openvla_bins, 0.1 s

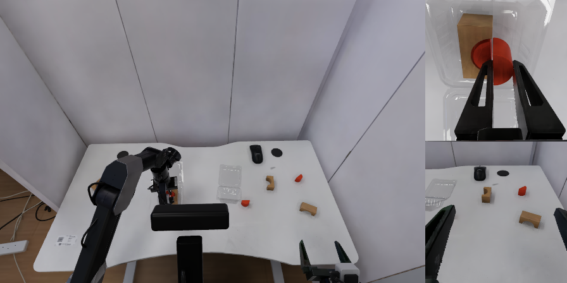R 300 292 605, 2 -70 72, 100 2 0, 92. L -193 219 919, 0 66 75, -99 12 -10, 17. Camera 891, 0 -66 -75

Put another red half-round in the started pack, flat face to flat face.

128 128 128 128 128 128 255 129 128 128 128 128 128 28
